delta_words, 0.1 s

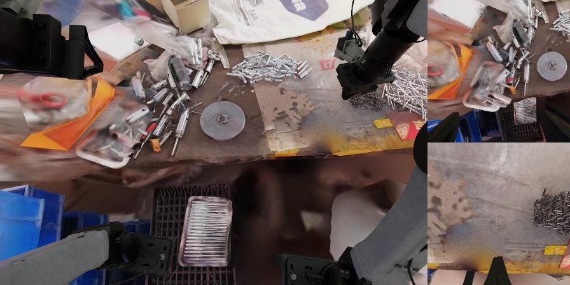R 309 464 333, 1 100 4, 99 -2 16, 1. L -244 244 255, 6 88 47, 99 1 -13, 92. Camera 545, -5 91 41, 100 6 0

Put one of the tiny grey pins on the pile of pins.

R right 54 down 22 away 27 tipnear 1 ccw 17 tipright 1 close 1 L right 0 tipaway 0
